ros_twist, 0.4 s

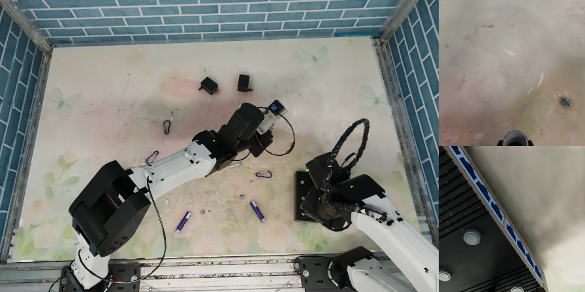R 146 -256 40, -1 0 -100, -58 -82 0, 26. L 370 -143 86, 46 -63 -63, -81 -59 -1, 13. Camera 52 -13 828, 35 0 -94, -3 -100 -2

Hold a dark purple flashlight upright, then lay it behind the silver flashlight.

right_twist: {linear: {x: 0.000, y: 0.000, z: 0.000}, angular: {x: 0.00, y: 0.00, z: 0.00}}
right_gripper: {position: 0.027}
left_twist: {linear: {x: 0.034, y: 0.110, z: 0.011}, angular: {x: 0.56, y: 0.36, z: 0.03}}
left_gripper: {position: 0.007}
